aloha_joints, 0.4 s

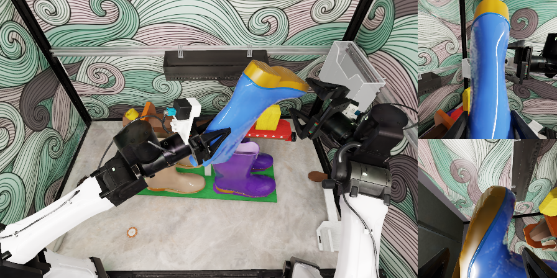R joints -17 63 84 -16 -48 104, 314 -273 513, 85 51 7, -4 20 -98, 86. L joints -56 80 86 1 7 -3, 246 -76 491, 48 -87 12, -88 -48 3, 49. Camera -127 -56 888, 64 1 -77, 0 -100 -1
[-0.970, 1.392, 1.495, 0.014, 0.115, -0.044, 0.52, -0.305, 1.098, 1.461, -0.282, -0.845, 1.818, 0.92]

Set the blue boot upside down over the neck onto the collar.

[-0.970, 1.392, 1.495, 0.014, 0.115, -0.044, 0.41, -0.314, 1.102, 1.401, -0.179, -0.855, 1.864, 0.93]
